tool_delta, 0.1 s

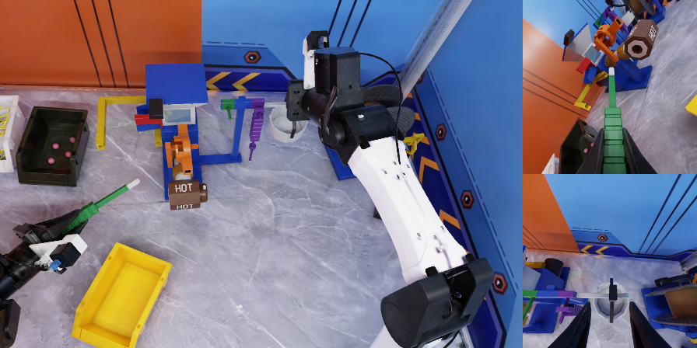R 156 552 524, -12 57 81, 99 -3 17, 43. L -251 722 302, 57 13 81, 50 73 -46, 20. Camera 847, 12 85 51, 99 -14 0

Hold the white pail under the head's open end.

R500500500500500500501 L510494501488527528487
